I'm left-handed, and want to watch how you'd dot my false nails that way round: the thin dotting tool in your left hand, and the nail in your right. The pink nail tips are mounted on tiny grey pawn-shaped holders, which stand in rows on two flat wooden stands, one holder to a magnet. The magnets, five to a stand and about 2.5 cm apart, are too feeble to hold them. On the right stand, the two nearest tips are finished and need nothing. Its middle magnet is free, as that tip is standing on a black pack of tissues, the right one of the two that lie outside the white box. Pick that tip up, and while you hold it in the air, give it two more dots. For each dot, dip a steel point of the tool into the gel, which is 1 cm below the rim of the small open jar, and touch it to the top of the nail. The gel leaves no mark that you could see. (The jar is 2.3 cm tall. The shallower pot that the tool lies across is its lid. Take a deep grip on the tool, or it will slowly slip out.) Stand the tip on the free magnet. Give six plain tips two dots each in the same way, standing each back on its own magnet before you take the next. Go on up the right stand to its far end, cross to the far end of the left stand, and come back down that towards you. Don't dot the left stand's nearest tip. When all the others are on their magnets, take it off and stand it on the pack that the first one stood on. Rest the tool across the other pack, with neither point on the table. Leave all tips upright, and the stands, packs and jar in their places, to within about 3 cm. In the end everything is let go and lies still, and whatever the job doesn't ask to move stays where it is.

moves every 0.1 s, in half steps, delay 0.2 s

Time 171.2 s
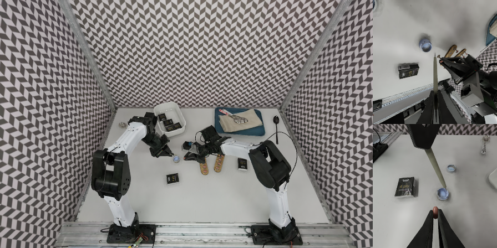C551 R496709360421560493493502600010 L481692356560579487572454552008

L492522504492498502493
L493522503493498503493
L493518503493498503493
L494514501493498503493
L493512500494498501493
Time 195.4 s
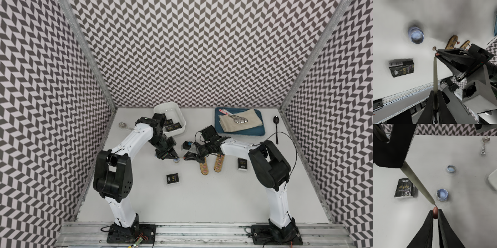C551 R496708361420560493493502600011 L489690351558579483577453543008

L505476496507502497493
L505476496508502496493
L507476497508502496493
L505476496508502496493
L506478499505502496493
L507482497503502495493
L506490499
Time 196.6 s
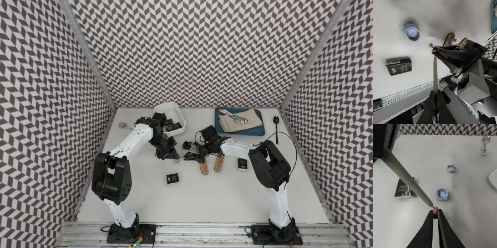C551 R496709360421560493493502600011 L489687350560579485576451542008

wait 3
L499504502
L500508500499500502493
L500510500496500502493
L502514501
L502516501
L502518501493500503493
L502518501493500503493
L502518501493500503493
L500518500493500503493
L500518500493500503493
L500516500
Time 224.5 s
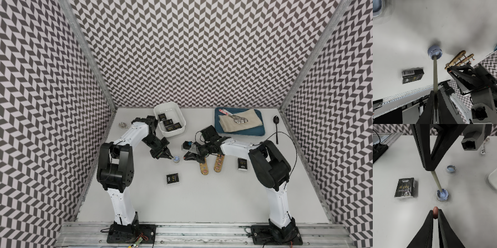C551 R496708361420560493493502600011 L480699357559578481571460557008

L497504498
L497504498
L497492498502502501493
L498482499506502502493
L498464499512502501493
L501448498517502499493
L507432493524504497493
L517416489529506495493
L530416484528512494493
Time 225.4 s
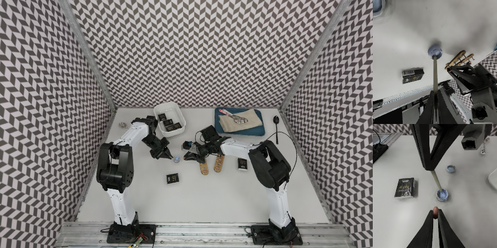C551 R496708361420560493493502600011 L480697356559579483572459556008

L543424478526516493493
L544446477519516493493
L540458479513516494493
L532468485511512495493
L525472490508510496493
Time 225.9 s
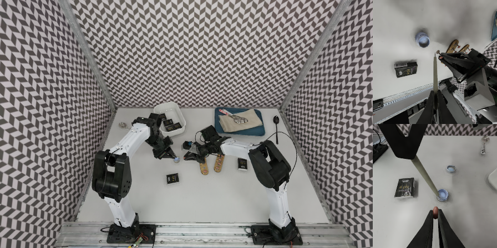C551 R496708361420560493493502600011 L486690352559580485576453546008

L515474496508506496493
L510474499508504496493
L509474501508502496493
L508474503508502496493
L506474502508502496493
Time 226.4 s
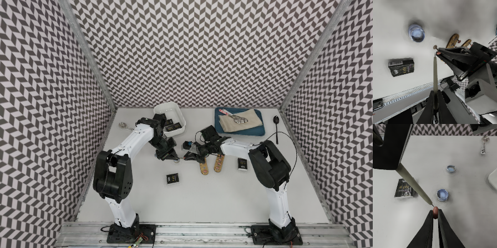C551 R496708361420560493493502600011 L489690350558580483577453543008

L508474503508502496493
L506474502508502496493
L506474502508502496493
L505476503508500496493
L504480505505500496493
L504488505
L503496502
hold
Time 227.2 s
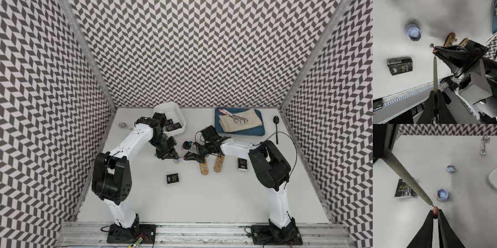C551 R496709361420560493493502600011 L489687351559580485577451541008

L501504498
L501504498
L499504497
L499504497
L499504497
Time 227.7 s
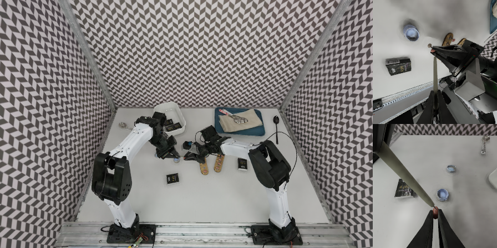C551 R496709361420560493493502600011 L490686351559579485576450541008

L498504499
L498504499
L498504499
L501508498
L501510498
L501514498496500502493
L502516501
L502516501494500501493
L501518503
L501518503
L501516503
L502514501
L502514501
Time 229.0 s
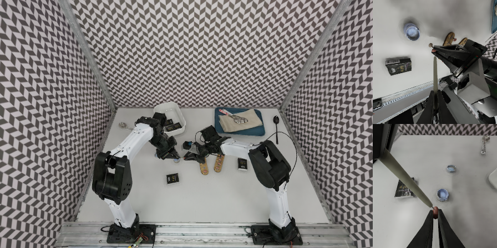C551 R496709361420560493493502600011 L490687350559579484576451542008

L501512503
L499508502
L500504500
hold
hold
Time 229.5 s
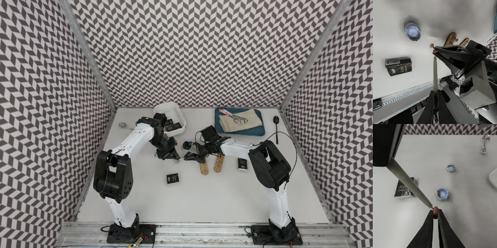C551 R496709361421560493493502600011 L490689350559579483577452543008

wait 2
L501492498504502501493
L503482495507502500493
L498476499508500498493
L492470502511498498493
L478474512510492499493
L465478520507488500493
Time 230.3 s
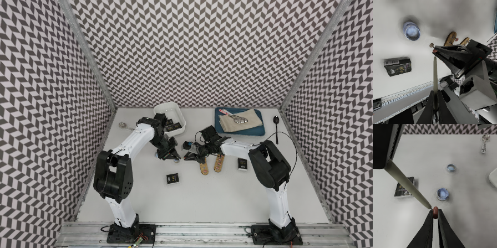C551 R496709361421561493493502600011 L490689350559579483577451542008

L456492526504484501493
L452500528502482501493
L460508524498486503493
L468516520493490503493
L480524513491494503493
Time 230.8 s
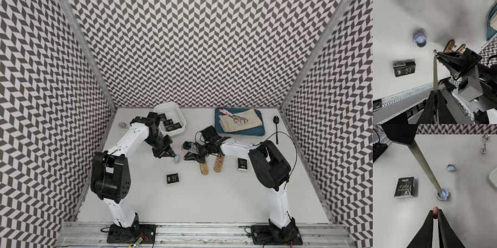C551 R496709361421561493493502600011 L483688354561579489572451548008

L484528509491496503493
L490524508491498503493
L491522506492498502493
L492524504491498503493
L492524504491498503493
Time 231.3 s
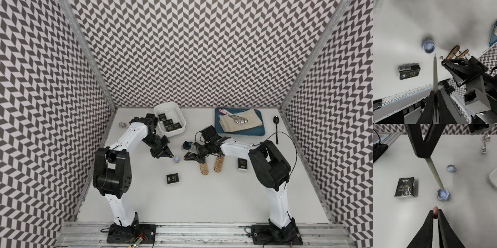C551 R496709360421560493493503600011 L481694355560579484572456554008

L493520503493500503493
L495516504493500503493
L495512504
L495508504
L495504504
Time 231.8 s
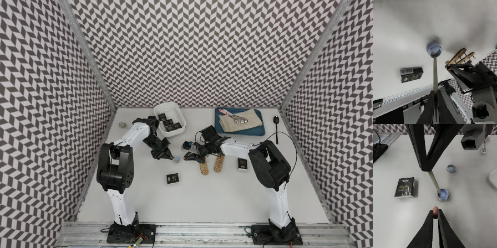C551 R496709360420560493493502600011 L481699355559578480572460556008

L495504504
L495504504
L493504503
L493504503
L493504503
L494504501
L496504502
L496504502
L496504502
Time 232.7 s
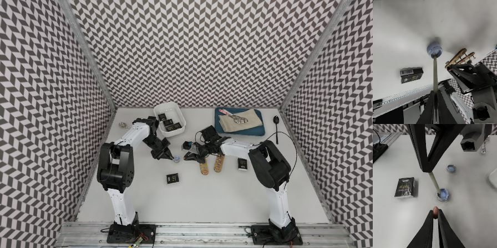C551 R496709360420560493493502600011 L481699355560578480572459556008

L496504502
L496502502
L497502501
L497502501
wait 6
L499492502502500501493
L498482503507500500493
L499464502513500499493
L502448501518500498493
L511432495524502497493
L522416488525506490493
L540416476523510487493
L553424468517514485493
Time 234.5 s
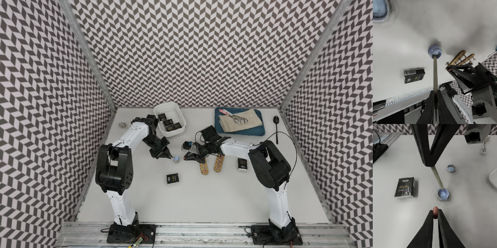C551 R496709360420560493493502600011 L479695357556582486574458552008

L560442463510518485493
L558456464504516486493
L546464470502512487493
L538468475502510487493
L530468479502506487493
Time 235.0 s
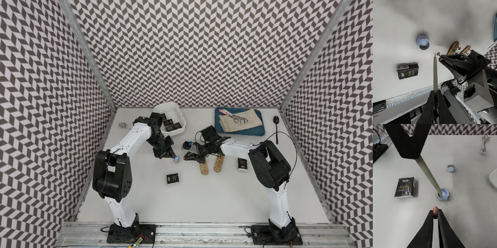C551 R496709360420560493493502600011 L486691353555582486578455543008

L525470483499504487493
L523470484499504487493
L522470486499504487493
L522470486499502487493
L523470484499502487493
L520470487501502488493
L517472489501502488493
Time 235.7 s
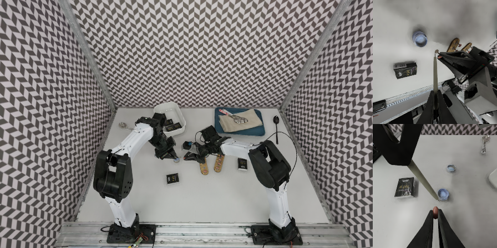C551 R496709360420560493493502600011 L488691352555582485579455542008

L512476493501500491493
L507482497502500494493
L507486500502500494493
L503494502
hold
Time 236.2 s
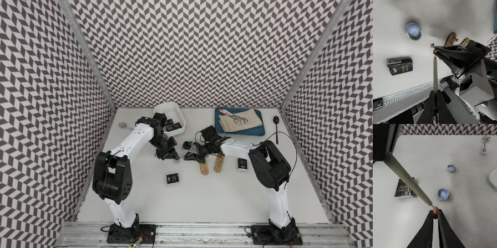C551 R496709360420560493493502600011 L490687350559579484577451542008

L497504501
L497504501
L497504501
L497504501
L497504501
L497504501
L497504501
L499504502
L499504502
L496508502
L496510502
L498512503497500501493
L498516503
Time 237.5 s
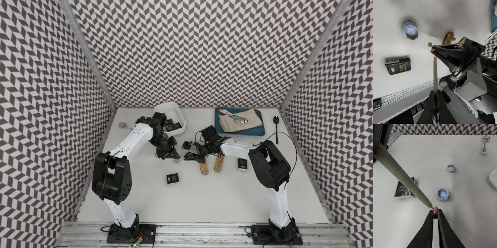C551 R496709360420560493493502600011 L490687350560579484576450541008

L498518503496500502493
L498520503
L498520503
L498520503
L498520503
L498520503
L499518502
L497512501
L498506499
L499504497
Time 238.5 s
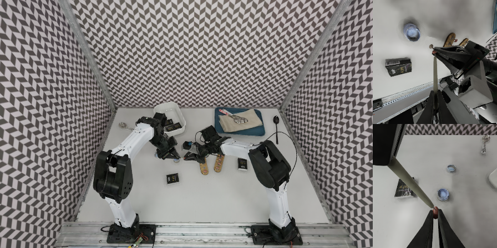C551 R496709360420560493493502600011 L490689351559579483577451542008

L499504497
L499504497
L498504496
L499502497
hold
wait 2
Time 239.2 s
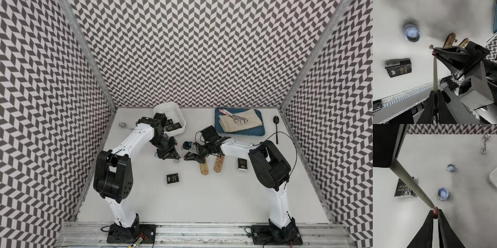C551 R496709360421561493493502600011 L490689351559579483577451542008

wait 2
L501492496500500500493
L503484492503502499493
R509498501 L499478494506500499493
R517494499 L494474498507498497493
R537480491 L482474505507494497493
R552466479501498498500 L473476511506490499493
R580462469504498493500 L463482519506486499493
R598464464506496487500 L459486526506484499493
R607486458508494481500 L463490523503486499493
R609506455504494476500 L470494521503488499493
R594532456501494477500 L480496516501492498493
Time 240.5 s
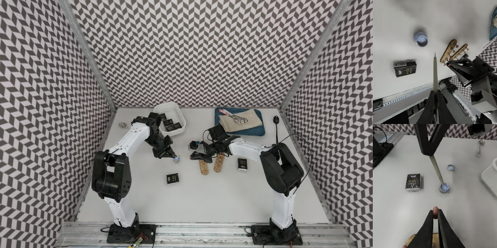C551 R508701358421562496492497600011 L483689354560579487573452548008

R578548463500496478500 L484498513501494498493
R552550472499496483500 L491496511
R538544479498498484500 L496494507
R528528487499500487500 L501490506
R524524489498502489500 L501490506
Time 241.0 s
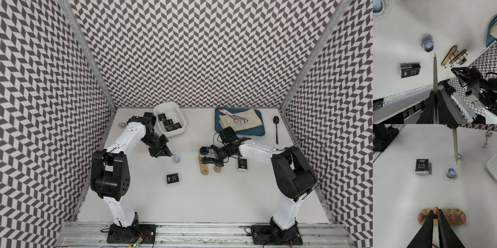C551 R518705353426567494488495599011 L480690356560579489572454552008

R524524489497502491500 L501490506
R522522488494502491500 L501490506
R521520490496504492500 L501490506
R521520490496504492500 L501490506
R518516491496504492500 L501490506
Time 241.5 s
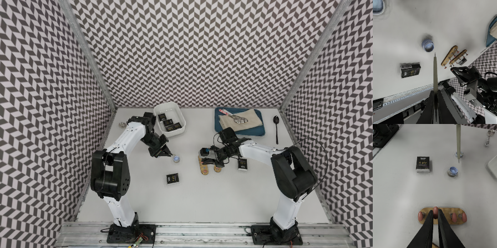C551 R519706353427568494487494599011 L480690356560579489572454552008

R511506498 L501490506
R506500499 L501490506
R504498498 L502492504
R501496498 L501492503
R501496498 L502494501
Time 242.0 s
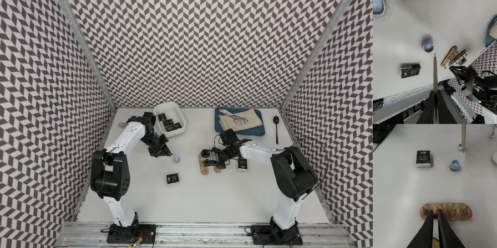C551 R521709352429570494489496599011 L480690356560579489572453552008

L502494501
L503496499
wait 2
R501502503
R502506504498498499500
R502514504497498498500
R501520503494498498500
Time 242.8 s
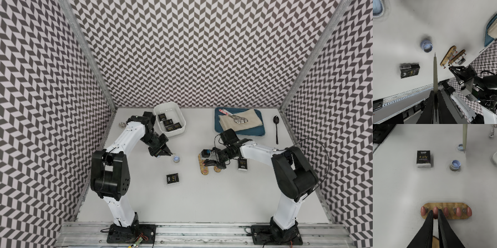C551 R522708352429570494489496599010 L480689356560579489571453552008

R498526503494500498500
R497532505492500497500
R495534504492500497500
R495534504492500497500
R494528506
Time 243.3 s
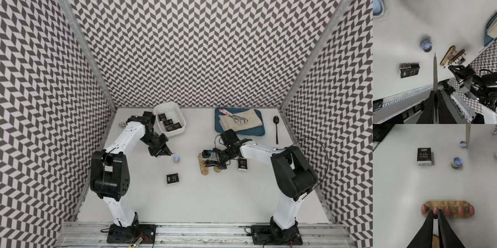C551 R523711351430571493488499599010 L480689356560579490571452551008

R494526506
R494524506
R494522506
R494520506
R495520504
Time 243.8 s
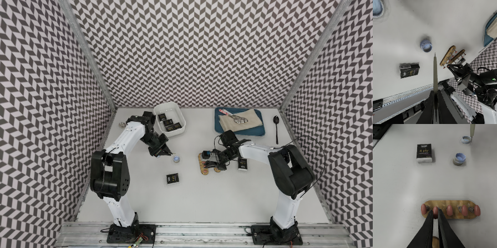C551 R523712351431572492488500599010 L480689356560579490571452551008

R495522504
R495516504
R495506504
R497498505
R497498505
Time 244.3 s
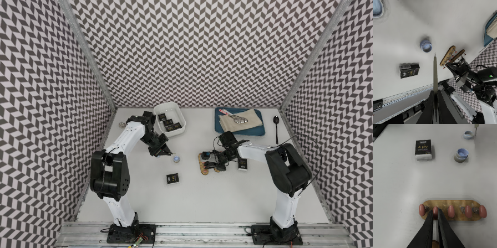C551 R522715351431572491488502599010 L480689356560579490571452551008

R498498503
hold
hold
hold
R498498499498500499514
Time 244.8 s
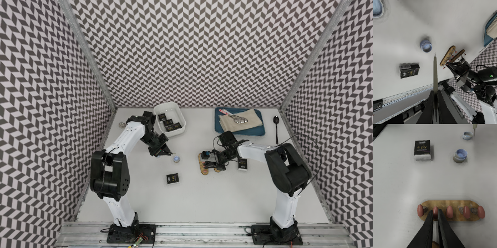C551 R522715352431572491488501599010 L480689356560579490571452551008

R498498499498500499507
hold
R502502497
R503504495
R502504497
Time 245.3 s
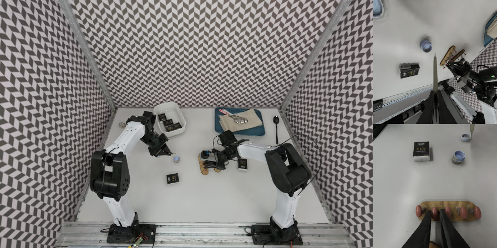C551 R522714352431572491488500599018 L480689356560579490571452551008

R502502497
R501492498502500501500
R500482500
R499468502507500504500
R498454503510500507500
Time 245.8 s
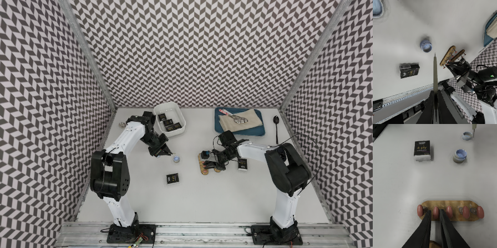C551 R522715352431572490488502599018 L480689356560579490571452551008

R498438506514500507500
R497428505516500508500
R498434503514500507500
R499444502513500506500
R500460486507500504500
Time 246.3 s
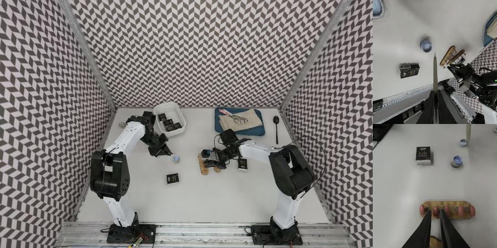C551 R522709352430571494488497599018 L480689356560579490571452551008

R500470471
R500484464502502501505
R499498458500502500505
R496508473
R496510488
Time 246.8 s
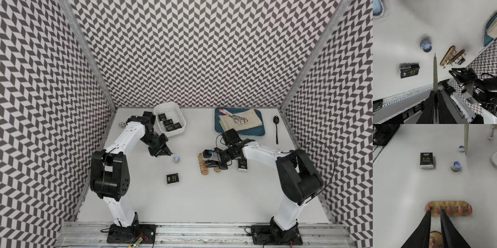C551 R523706348429571493489498599022 L480689356560579490571452551008

R497502501508502503500
R496496502508500503500
R497494501508500503500
R497494498506500502500
R497496498
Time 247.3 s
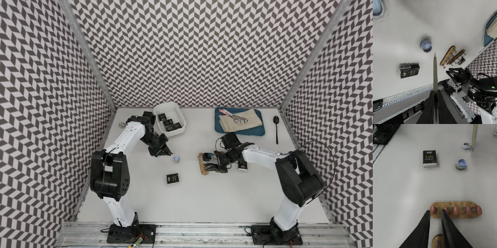C551 R522708346429571494489498599022 L480689356560579490571452551008

R498496496
R498494496
R498490499
R498488503
R499492502
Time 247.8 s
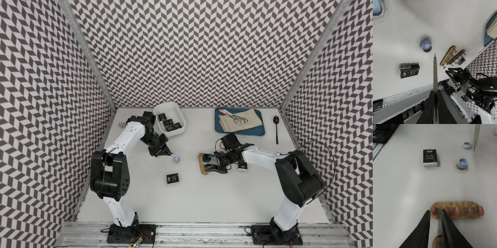C551 R522708346429571495489497599022 L480689356560579490571452551008

hold
hold
hold
R499506497497500501495
R499510494497500501495
R499518494496500499500
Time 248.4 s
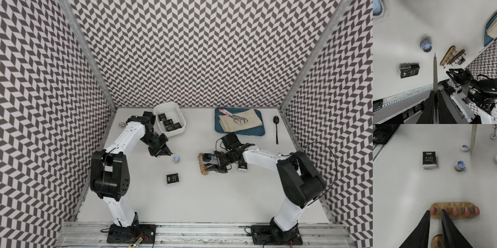C551 R522707346429570496490496599021 L480689356560579490571452551008

R499524494494498498500
R498528496492498497500
R499534497491500496500
R499536497491500496500
R499536497492500497500
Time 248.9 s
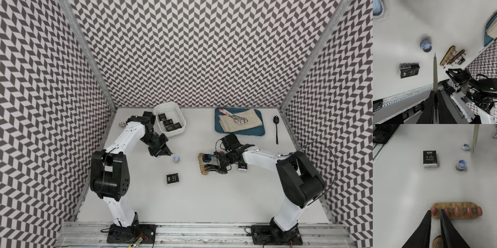C551 R522709346429571495490497599018 L480689356560579490571452551008

R499532497492498497500
R501532496492498497500
R501530496492498497500
R501524496492498497500
R499522497495498497500
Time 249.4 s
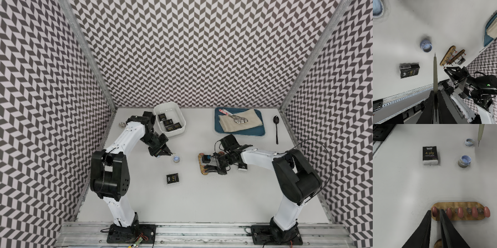C551 R522712346430571493490499599018 L480689356560579490571452551008

R499520497
R499518497
R499518497
R501518498
R501516498
R500508500
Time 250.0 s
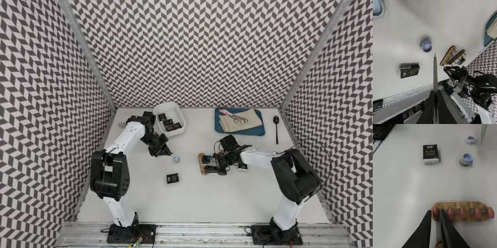C551 R522714345431572492490501599018 L480689356560579490571452551008

hold
R498498503
R498498503
hold
hold
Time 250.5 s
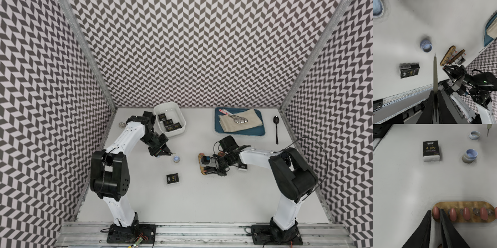C551 R522715345431572491489502599018 L480689356560579490571452551008

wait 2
R501500498499500502495
R501500498499500502495
R501500498499500502494
R501500498499500502495
R501500498500500500495
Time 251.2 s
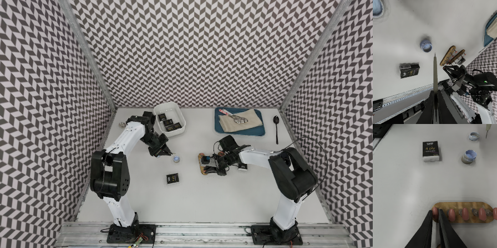C551 R522715345431572491489501599012 L480689356560579490571452551008

R501500498500500500495
R501500498499500502495
R501500498499500502507
R500492500 L501502496507498504493
R500484500502500501500 L502504489511498509493
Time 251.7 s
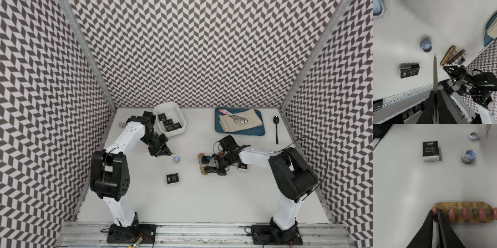C551 R522715345431572491489501599011 L480689356560579490571452551008

R500470500505500503500 L504510476526498522493
R499456502508502506500 L509512468543498533493
R499442502512500508500 L512522457563496549493
R498434503513500509500 L509528461578492559493
R515438503510500507500 L504536469590486567493
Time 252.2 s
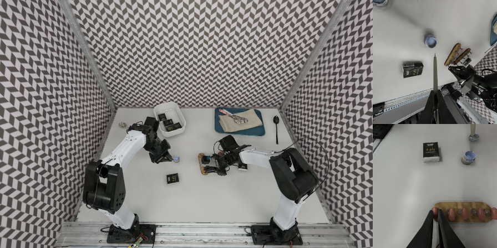C551 R522712345430571493489499599011 L482692345550587500578455543008

R530444505505500503500 L498536484598480570493
R566456513 L491536499603476568493
R597462524504502501500 L488528507607472566493
R627470526 L482522517602470556493
R635474520504496498500 L481514521597470545493
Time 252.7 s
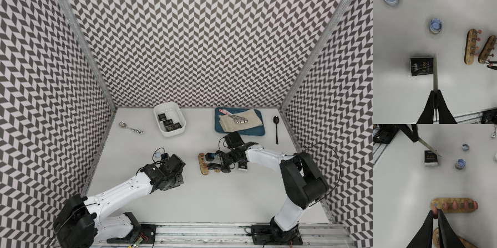C551 R530706348429571496491497600011 L486704327513589543596478515008

R636476516506492499500 L480516530578472530493
R634480512503488499500 L485518531563478518493
R621492501498488499500 L490508529547484505493
R610498494494488498500 L498502525534488499493
R584502486496488499500 L503492521526492498493
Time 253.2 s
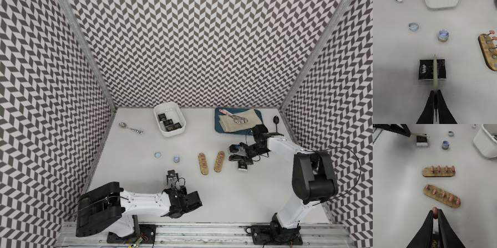C551 R559703357431572502494491599011 L484713326490568573598496518008

R567506486496488499500 L502488518520494499493
R540512483496490499500 L498488513515496503493
R524516482493492500500 L495490511514498504493
R511510483494496498500 L495492511513498506493
R507506486492498497500 L493492510513498506493
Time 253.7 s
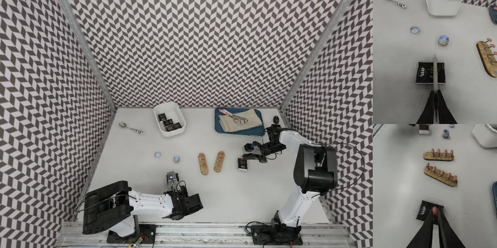C551 R572705358431572500490491599011 L485713328490564576598491520008

R506502487492500497500 L494492508510498507493
R506502487492500497500 L497494505507498504493
R506502487492500497500 L498496503
R508502488492500497500
R508502488492500497500
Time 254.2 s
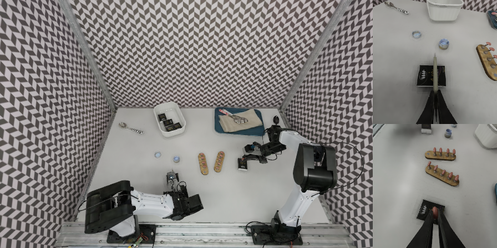C551 R572705358431572499488490599011 L484713329488560579597492521008

R506500492
R503500495
R502498501
hold
hold
